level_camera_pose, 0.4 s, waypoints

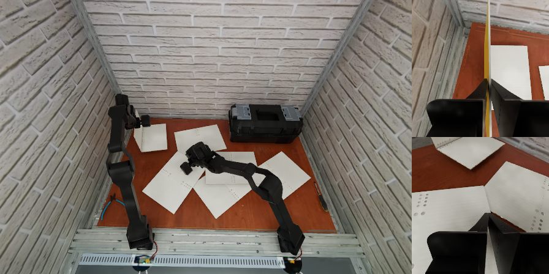R -80 833 525, -55 63 55, 68 -4 73, 0. L -384 723 660, -10 87 48, 98 1 18, 2. Camera 890, 1 78 63, 100 -1 0
R480708381445563555568496573000 L404681415490587548598501518002

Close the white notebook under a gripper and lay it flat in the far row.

R479709381447567552568496574000 L404682415490587548598501518000
